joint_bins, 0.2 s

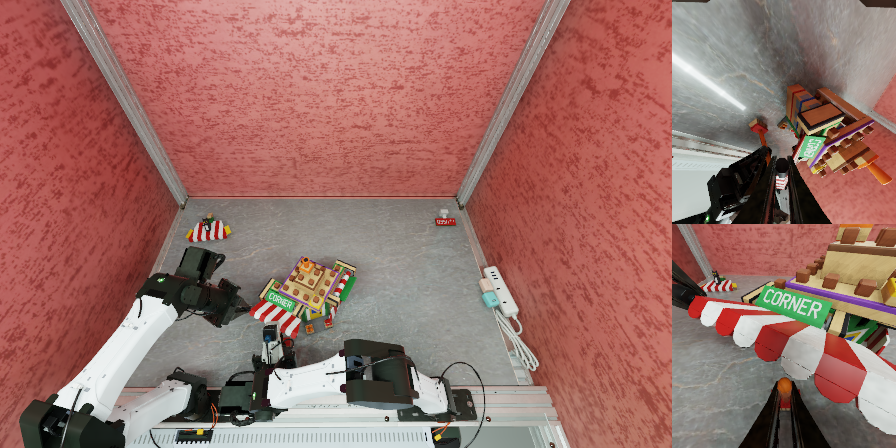R joints 91 124 86 -48 67 84, 146 104 87, 92 4 -39, 6 -100 3, 10. L joints -13 62 52 -61 25 -76, 200 188 153, 20 -47 -86, 81 -41 42, 11. Camera -122 -36 893, 63 -1 -77, -1 -100 1

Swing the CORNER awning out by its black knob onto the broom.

125 128 126 135 127 122 0 128 128 128 128 128 128 0
